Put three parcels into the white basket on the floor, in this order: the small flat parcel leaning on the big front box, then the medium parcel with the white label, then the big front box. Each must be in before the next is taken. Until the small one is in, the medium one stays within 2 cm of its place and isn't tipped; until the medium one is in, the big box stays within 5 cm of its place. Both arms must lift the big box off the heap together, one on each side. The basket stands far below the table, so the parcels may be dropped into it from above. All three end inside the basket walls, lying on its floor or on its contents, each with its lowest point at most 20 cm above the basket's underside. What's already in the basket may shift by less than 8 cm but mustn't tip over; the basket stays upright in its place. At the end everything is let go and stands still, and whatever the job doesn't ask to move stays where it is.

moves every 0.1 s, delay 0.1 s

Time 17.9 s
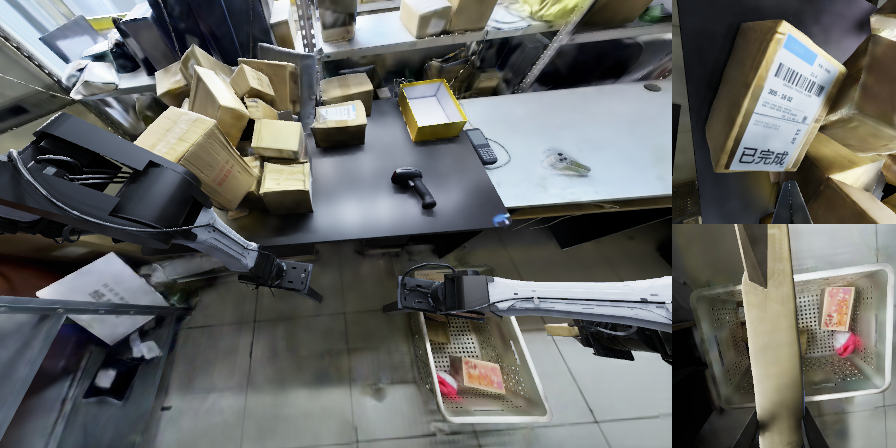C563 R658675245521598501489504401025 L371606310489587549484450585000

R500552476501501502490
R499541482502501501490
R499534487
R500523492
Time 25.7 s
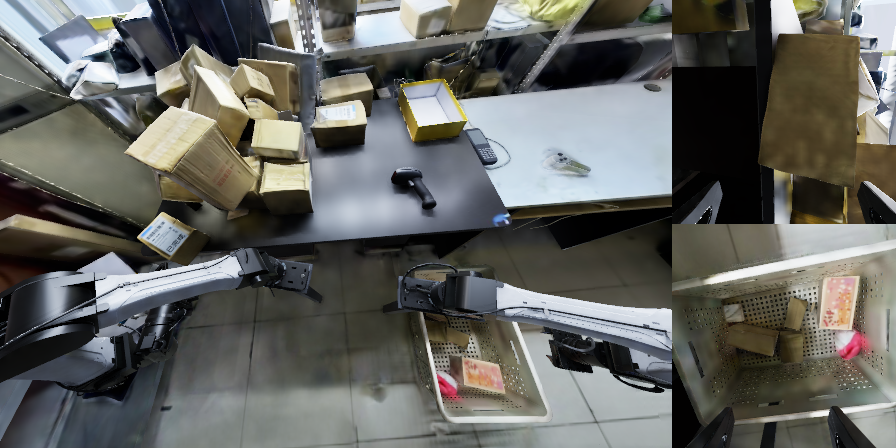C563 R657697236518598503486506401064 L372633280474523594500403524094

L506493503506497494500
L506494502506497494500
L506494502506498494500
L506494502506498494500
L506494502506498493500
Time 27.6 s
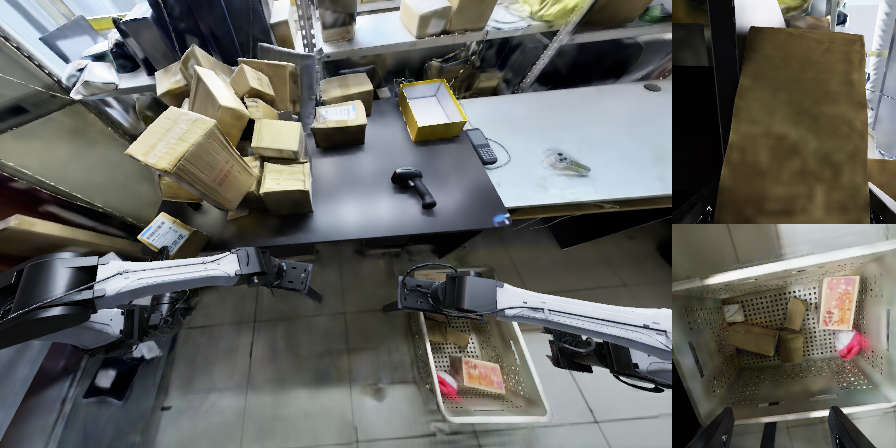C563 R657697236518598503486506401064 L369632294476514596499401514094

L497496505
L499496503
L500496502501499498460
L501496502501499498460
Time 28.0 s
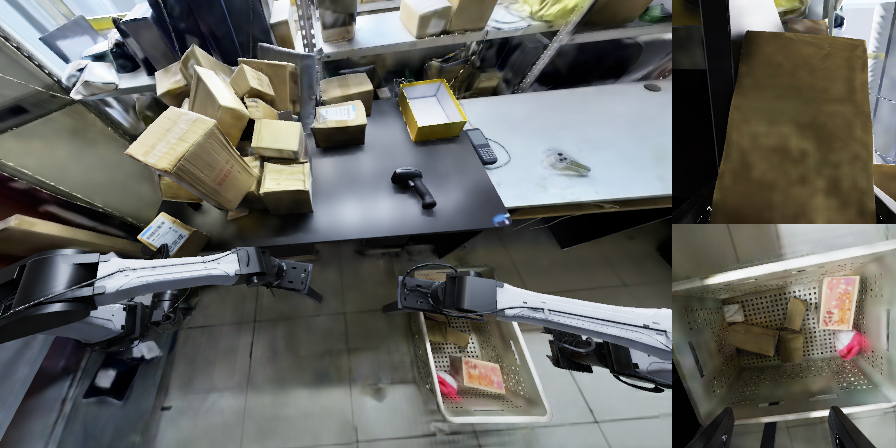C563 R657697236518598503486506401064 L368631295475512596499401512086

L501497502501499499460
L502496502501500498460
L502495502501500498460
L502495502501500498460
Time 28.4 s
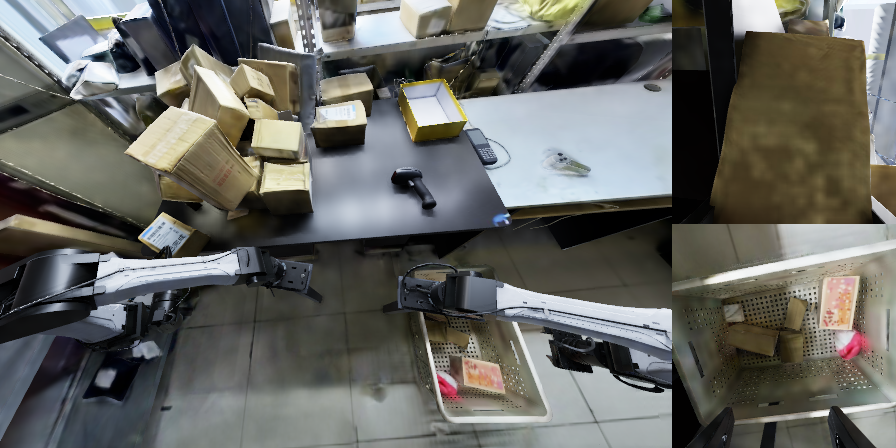C563 R657697236518598503486506401064 L368632295475513596499401513076

L502491501
L502487500500499498490
L502475497499498498490
L502463494497498498490
L504451491495497498490
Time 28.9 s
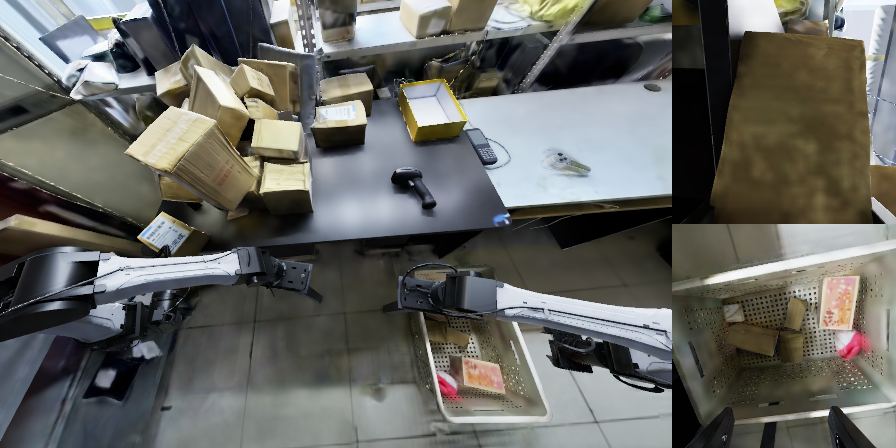C563 R657697236518598503486506401064 L368630295474513596498401513076

L506447488494495496490
L511450489495494494490
L513456491496494492490
L512469495498495492490
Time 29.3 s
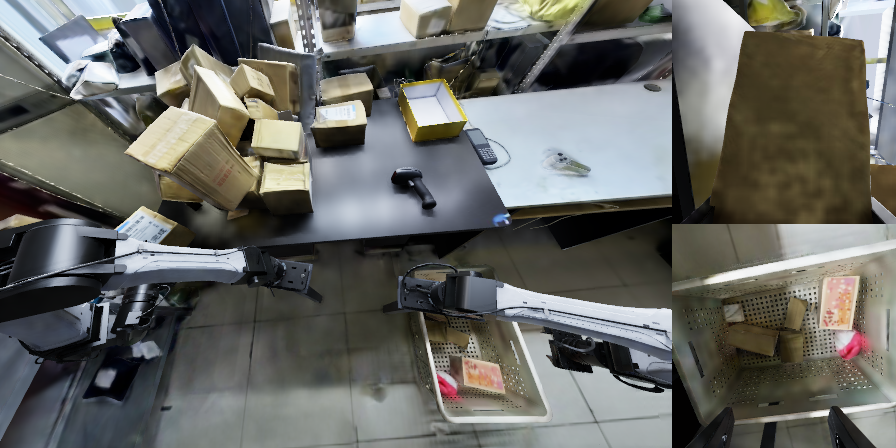C563 R657697236518598503486506401064 L368614291469520593501402522076

L512478498500497491490
L509487501501498492490
L507491501502498493490
L506492501502498495490
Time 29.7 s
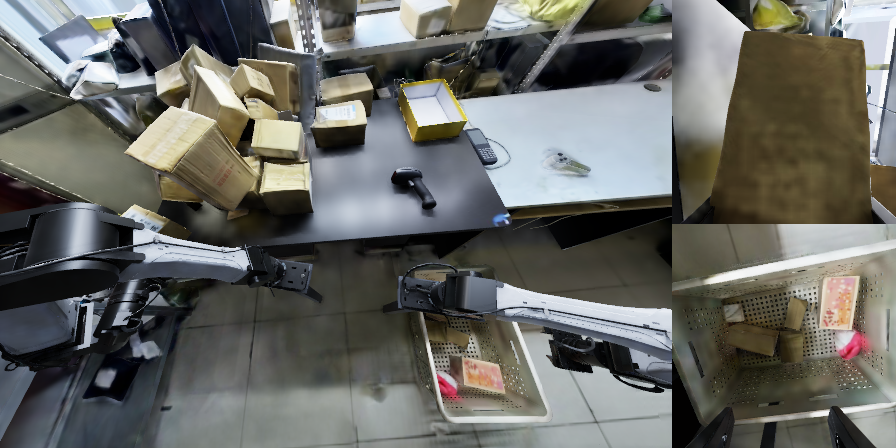C563 R657697236518598503486506401064 L370609290468524592496403524076

L505492501501499497490
L505492501
L505491501
L504491501
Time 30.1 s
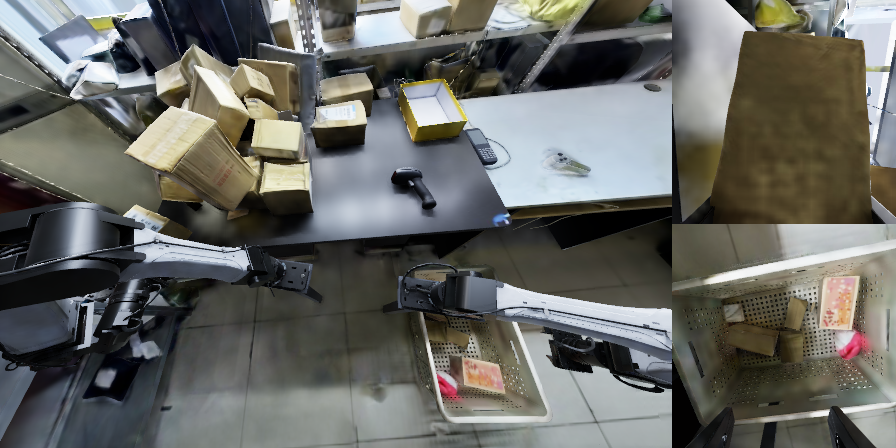C563 R657697236518598503486506401064 L371609290468524592494403524076

L504491501
L504491501
L504491501
L504491501
L504492501
L503495500
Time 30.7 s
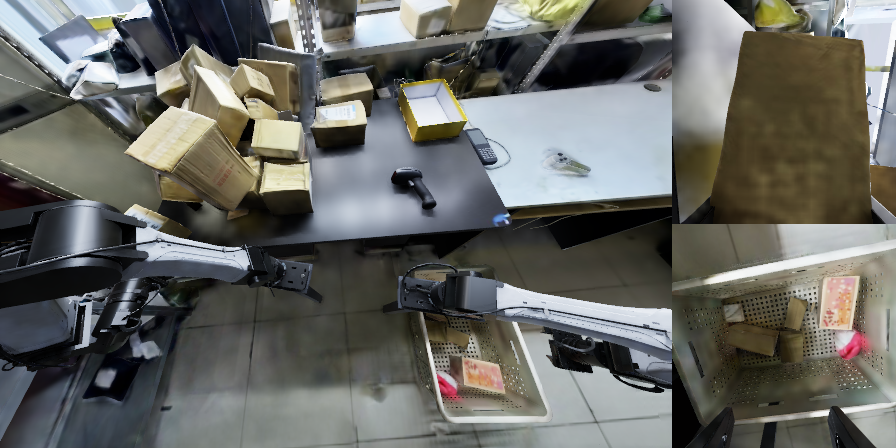C563 R657697236518598503486506401064 L371608290468525591494403524076

L501498500
hold
hold
hold
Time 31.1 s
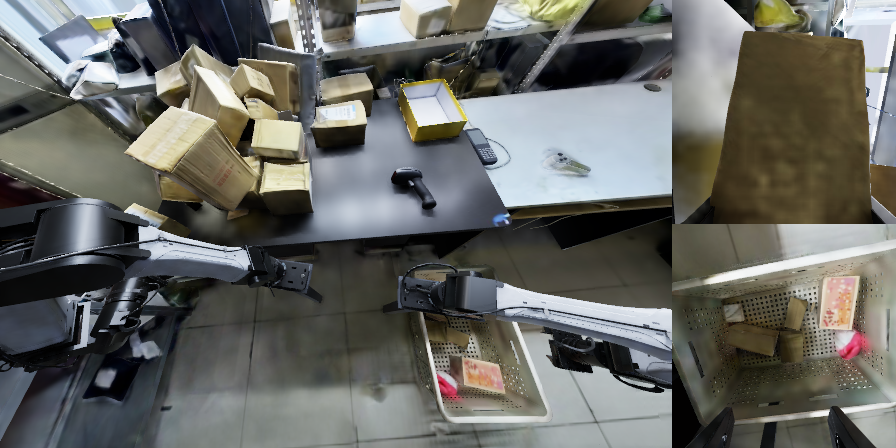C563 R657697236518598503486506401064 L372607290468525591494403524076

L499497499500500502490
L498494499498500504490
L494485496493501510490
L491477494489502516490
L485463490483503525490
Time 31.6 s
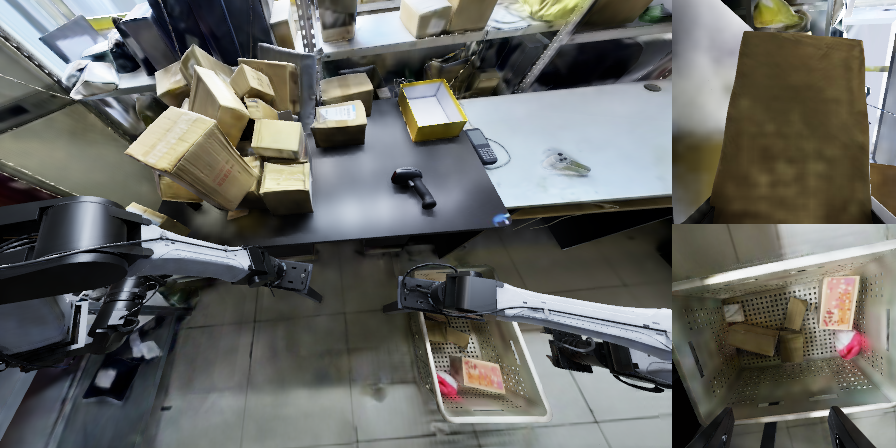C563 R657697236518598503486506401064 L372605290467526591496403526076

L482454488479504530490
L482443489476504535490
L483435490475504538490
L486428495475504540490
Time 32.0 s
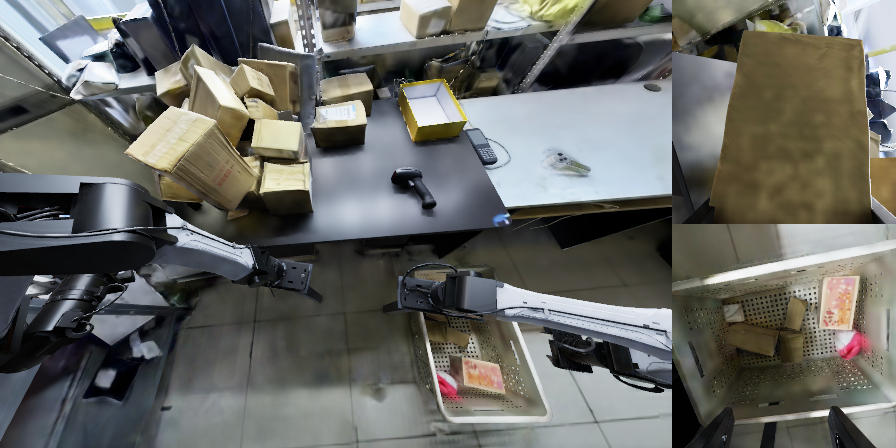C563 R657697236518598503486506401064 L366587286460534585529417547076

L487423499476505540490
L492420507479506540490
L496418514481508539490
L504419526484511538490
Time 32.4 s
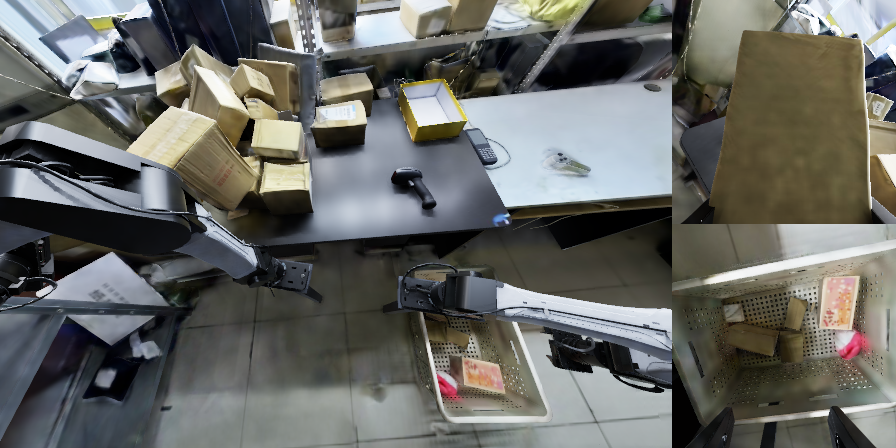C563 R657697236518598503486506401064 L364562286449535579557446562076

L510419535487513537490
L519424546491517534490
L526427554495520532490
L535436561500525527490
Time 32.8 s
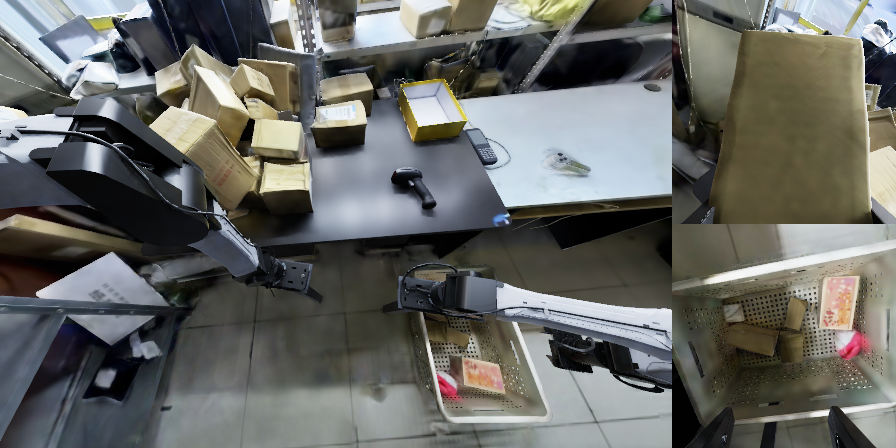C563 R657697236518598503486506401064 L368542297450531581576471558076

L541443564503528523490
L549453564505531516490
L555461563506532512490
L561471559506533507490
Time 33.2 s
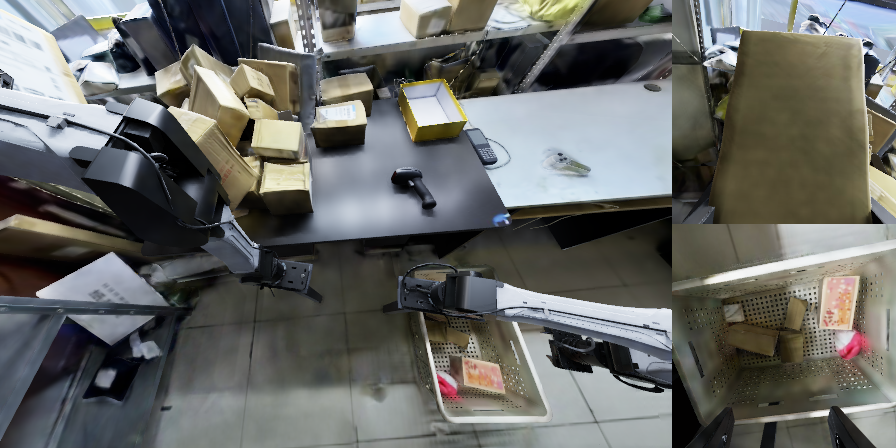C563 R657697236518598503486506401064 L385526321476524594595486528076

L564478555506533503490
L567482548505533501490
L570485543505534499490
L572488536504534498490
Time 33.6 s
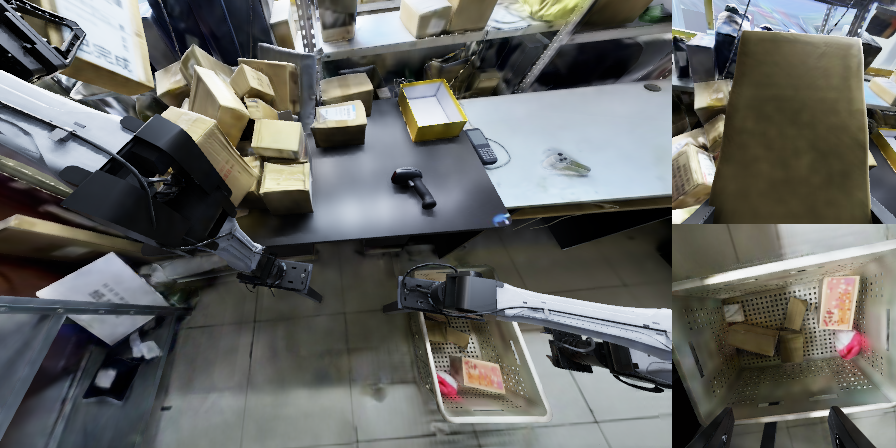C563 R657697236518598503486506401064 L404525337508523597598481497076

L574491531503534496490
L575495524501533496490
L575498520499533495490
L574502514497532495490
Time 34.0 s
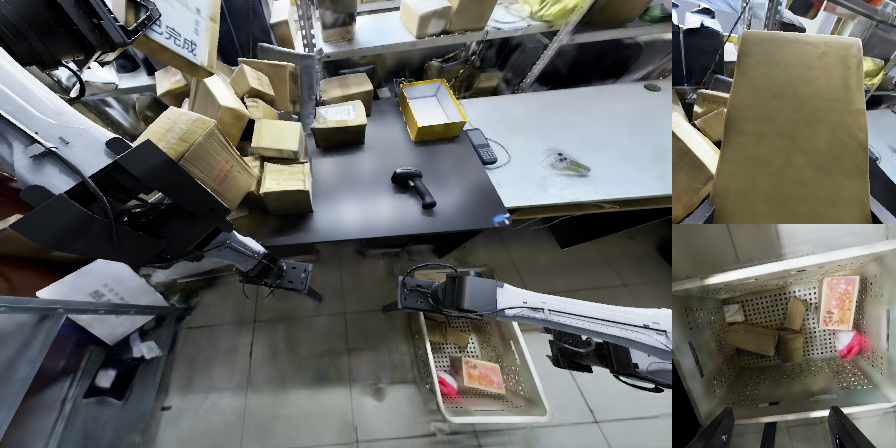C563 R657697236518598503486506401064 L430525347545524586588472461076

L573506511495532495490
L570511508493531496490
L569514507492530497490
L567518505490528499490
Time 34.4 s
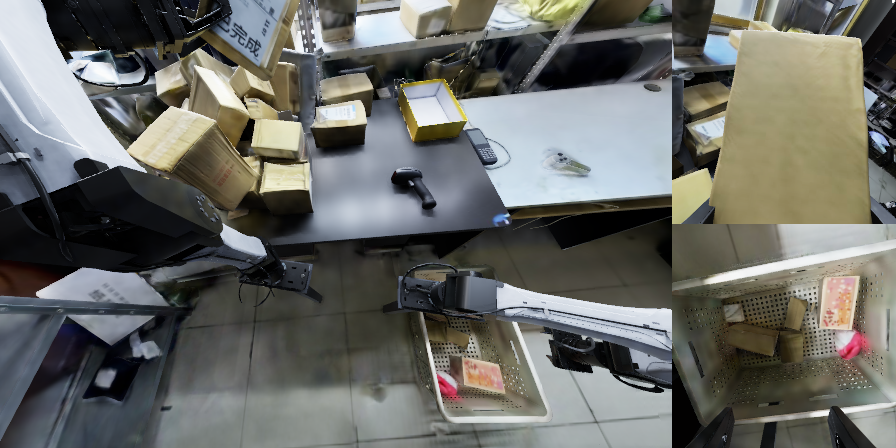C563 R657697236518598503486506401064 L458528347576526560565461434075

L568520503490528501490
L569520500492527503490
L570521499493526504490
L571523496495525506490
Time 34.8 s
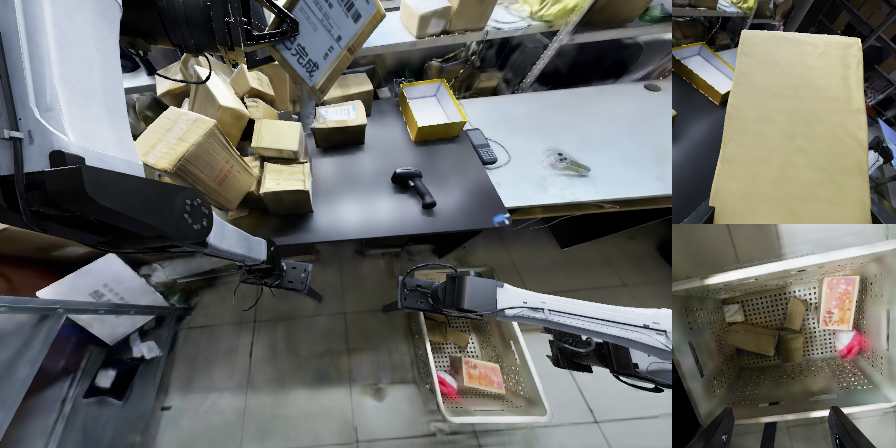C563 R657697236518598503486506401064 L482534343592532524539447424075

L573524495497524507490
L575527494499522508490
L577527493501520507490
L580528492504518507490
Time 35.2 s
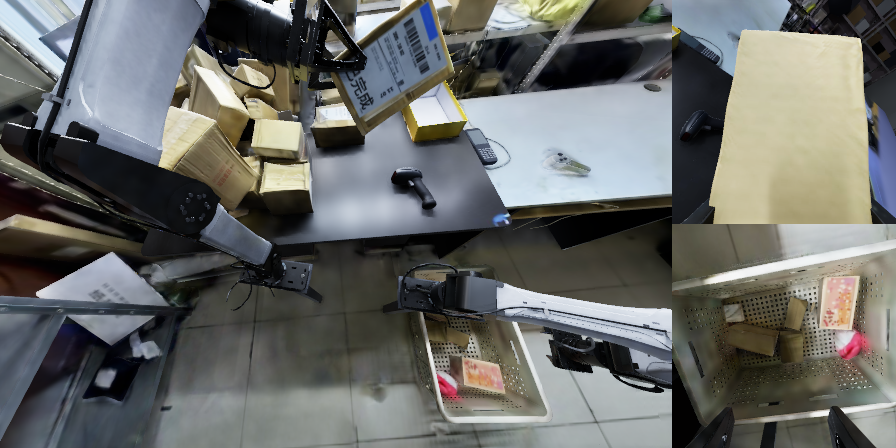C563 R657697236518598503486506401064 L509545333590542487517439423075

L582529492506516506490
L585531491508514505490
L587529490511513503490
L588528488514511500490
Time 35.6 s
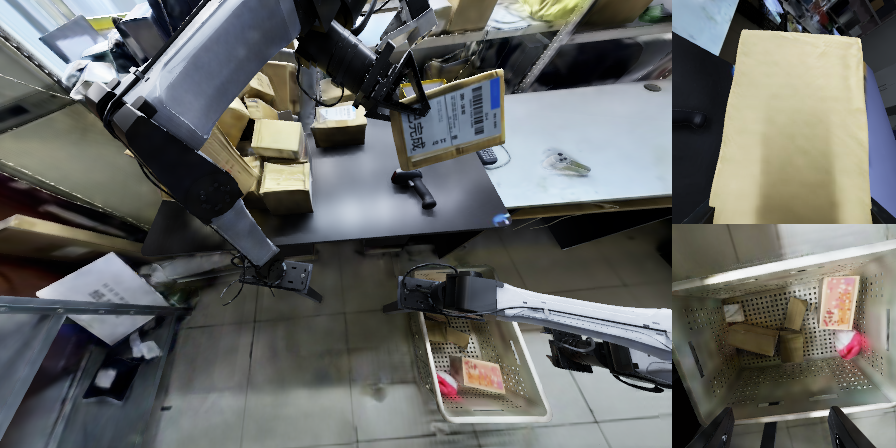C563 R657697236518598503486506401064 L530557324580551468509437423075

L589527486516509497490
L589531484517508496490
L590532483518507494490
L590536482519506492490
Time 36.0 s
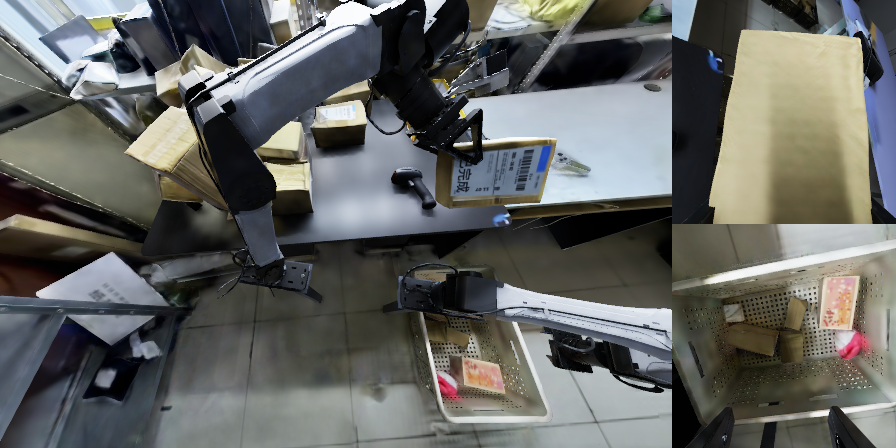C563 R657697236518598503486506401064 L553570313569559459502442419075

L589539481520505490490
L587542480521504488490
L587543480522504486490
L583547481523504485490
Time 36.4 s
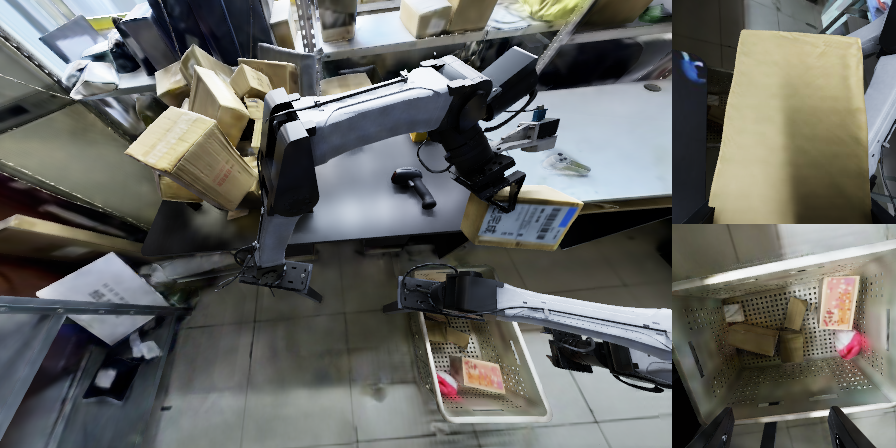C563 R657697236518598503486506401064 L574589302562567459495451413075

L582550482524505484490
L574552486526506483490
L569552489526506482490
L559545494525506482490
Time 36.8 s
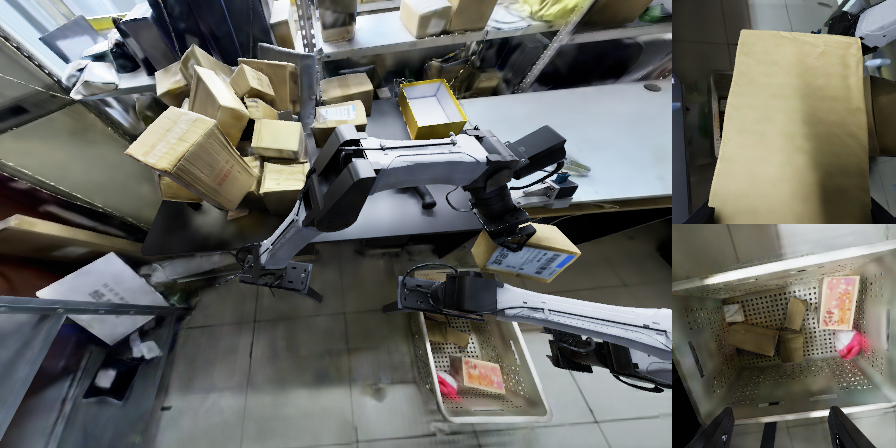C563 R657697236518598503486506401064 L590613292558574465487466407075

L555538497524506481490
L549526501522506481490
L545518502520505482490
L539506503516504483490
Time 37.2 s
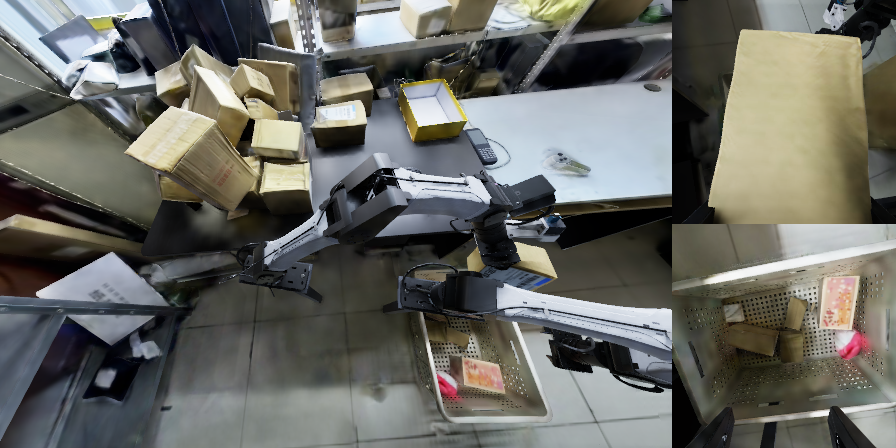C563 R657697236518598503486506401064 L598633289557578474479483404075

L536499503513503483490
L532491503510502484490
L531488503508501484490
L529488502507501486520
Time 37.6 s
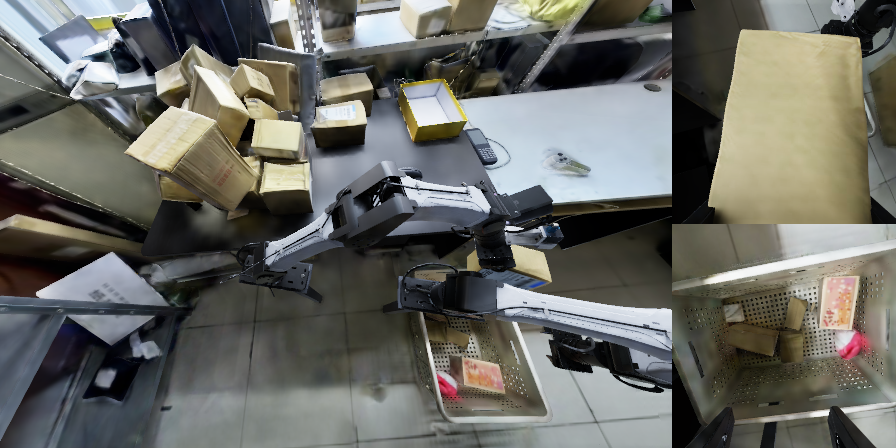C563 R657697236518598503486506401064 L600635289558578477476490403075

L528489502506500486520
L527490501505500487518
L524494501505500489500
L521496500505500490500
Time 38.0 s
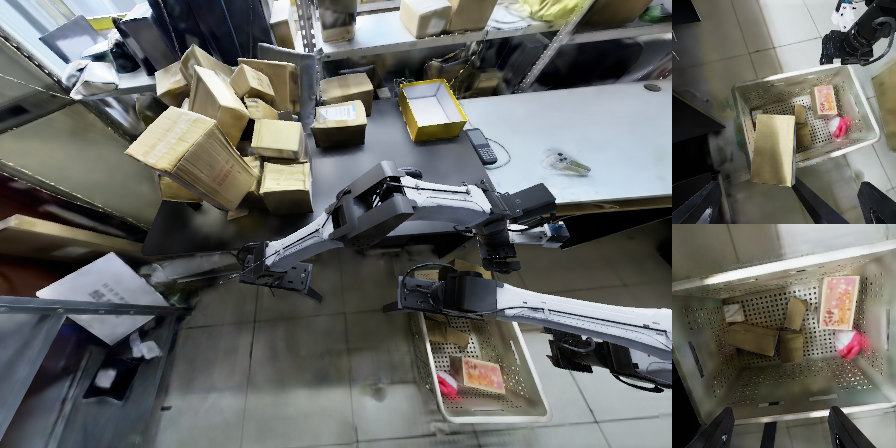C563 R657697236518598503486506401064 L601634289561576478475492403094

L521496500505500490500
L520497500505500491500
L519498500505500491500
L519498500505500491500
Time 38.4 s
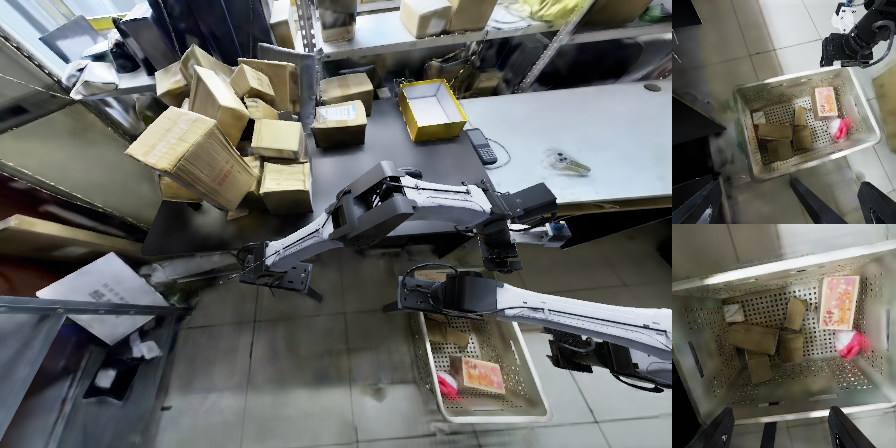C563 R657697236518598503486506401064 L602633290561576478475492403094

L519498500505500491500
L519498500505500491500
L518498500505500492500
L517499500504500492500
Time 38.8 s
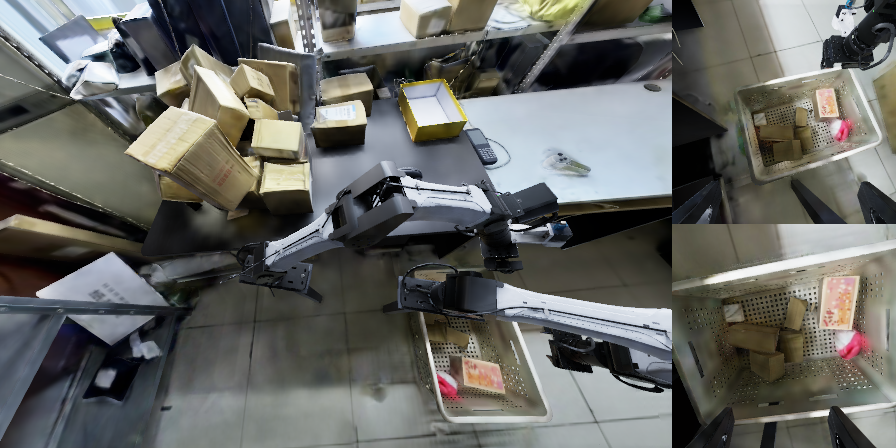C563 R657697236518598503486506401064 L603633289563575479475493403094

L514500501503500494500
L512499503502500494500
L512499503502500495500
L511499503502499495500
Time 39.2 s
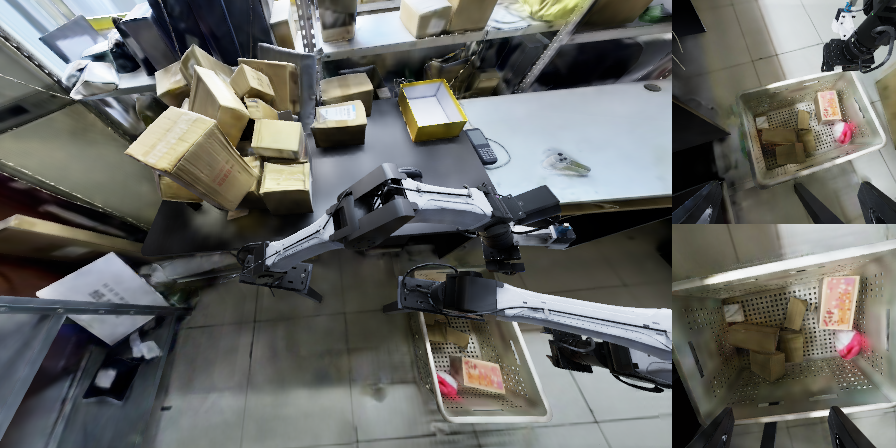C563 R657697236518598503486506401064 L604633289564574479474495403094

L511499503502499495500
L510500503502499495500
L510500503502499495500
L510500503502499496500
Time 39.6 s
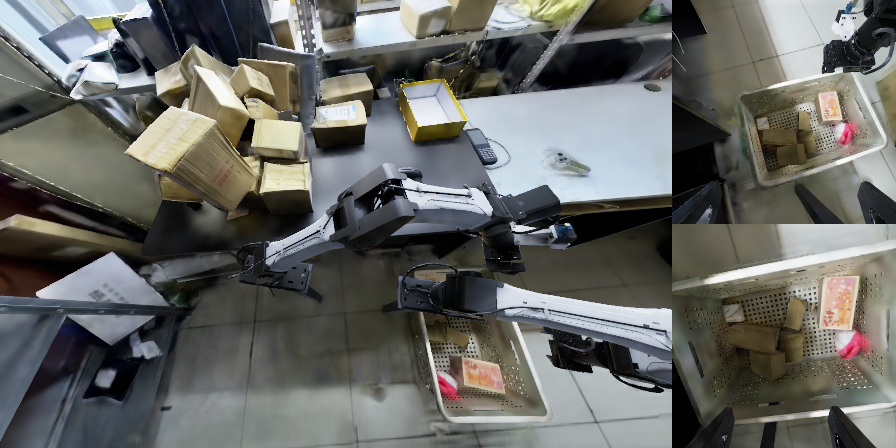C563 R657697236518598503486506401064 L604632289564574480474496403094

L509500502502499496500
L509501502502500496500
L509501502501500496500
L509501502501500496500
L509501502501500496500
L509500502501500496500
L509500502501500496500
L508500502501500496500
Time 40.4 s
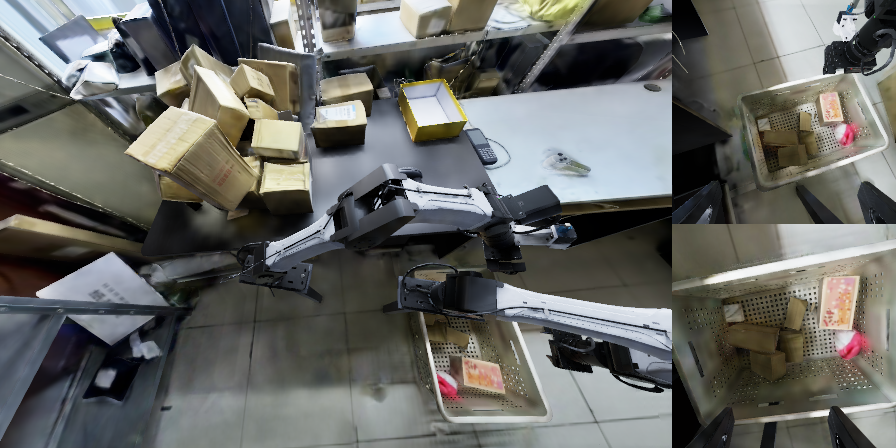C563 R657697236518598503486506401064 L605633289565574480474496403094

L508498502501500496500
L508497502501499496500
L507498502501499497500
L507498502501499497500
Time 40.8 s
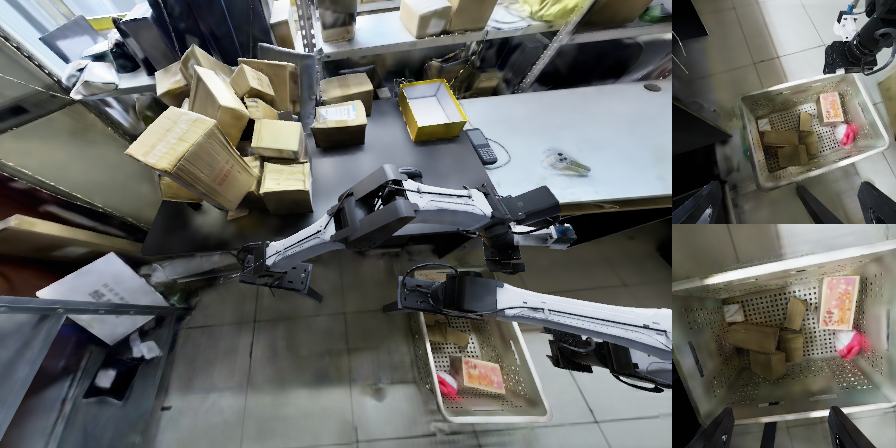C563 R657697236518598503486506401064 L605633289565573480474496403094

L507498502501499497500
L507498502501499497500
L507498502501499497500
L506498501501500497500
L504499501
L503499500
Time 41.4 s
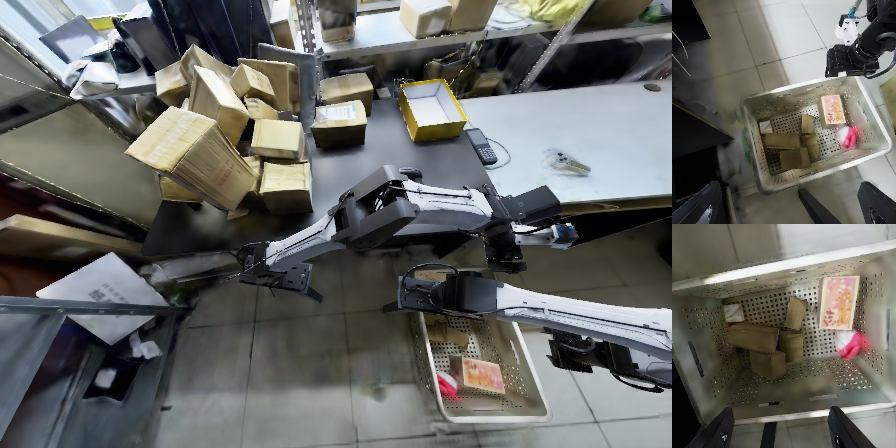C563 R657697236518598503486506401064 L606633290566572481475497403094

L502499500
hold
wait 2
R500499500500500500460 L498498501500500500460
R500499500500500500460 L494496503500500501460
